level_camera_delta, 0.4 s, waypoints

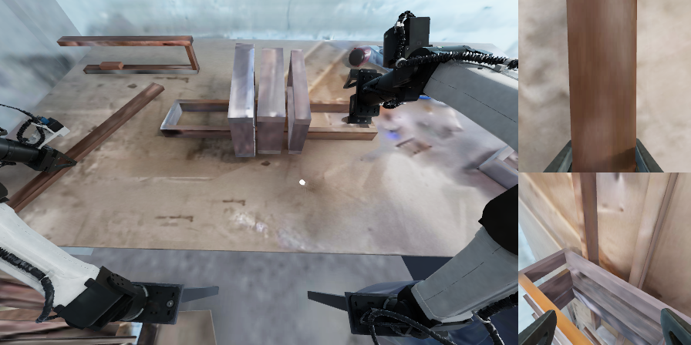R 251 364 451, -18 77 61, -1 62 -79, 88. L -638 490 346, 13 91 40, 90 6 -43, 46. Camera 550, -1 86 51, 100 1 0

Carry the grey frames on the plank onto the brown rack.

R501502500499500500501 L493495504502500504454
